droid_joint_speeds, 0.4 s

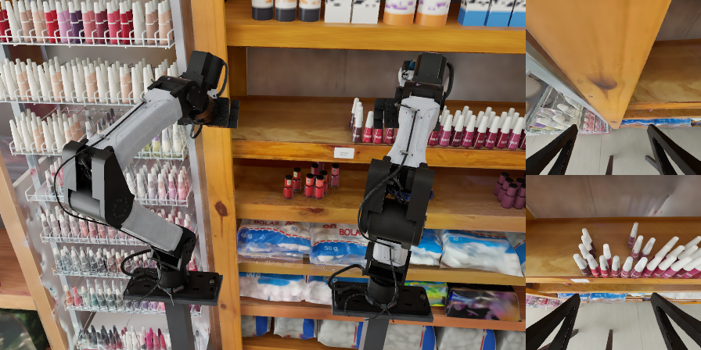R joints -17 52 65 -47 -16 -10, 278 -268 319, 85 3 -53, 2 -100 -2, 95. L joints -23 52 64 -48 -19 -12, 275 177 307, 83 1 -55, 0 -100 -2, 95. Camera -695 -38 749, 85 8 -53, 9 -100 0

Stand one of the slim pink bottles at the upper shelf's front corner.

[0.00, 0.00, 0.00, 0.00, 0.00, 0.00, 0.00, 0.36, -0.47, -0.60, 0.59, 0.57, 0.40, 0.63]
